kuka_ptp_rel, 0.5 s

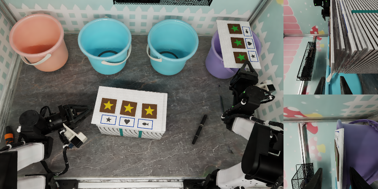R joints -19 97 35 61 -3 92, 441 -444 191, 96 -27 0, 0 0 -100, 44. L joints 2 83 12 69 69 91, 268 160 158, 41 -91 0, -1 0 -100, 19. Camera 3 -1 873, 42 -4 -91, -1 -100 5

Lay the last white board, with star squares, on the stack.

R: PTP_REL {A1 -0.06, A2 0.13, A3 0.13, A4 -0.07, A5 -0.08, A6 0.00}
R: GRIP(44.4)
L: PTP_REL {A1 -0.04, A2 -0.17, A3 -0.09, A4 -0.31, A5 -0.19, A6 0.14}
L: GRIP(19.7)
